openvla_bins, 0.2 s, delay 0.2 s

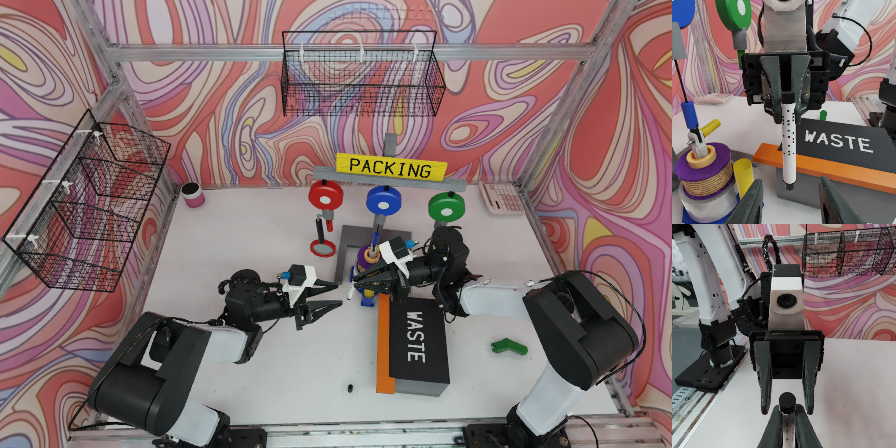R 46 117 745, -98 16 -12, -20 -75 63, 9. L -3 148 767, 98 -14 15, 20 75 -63, 37. Camera 872, 0 -63 -78

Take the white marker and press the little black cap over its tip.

128 128 128 128 128 128 0 135 128 128 128 129 130 101
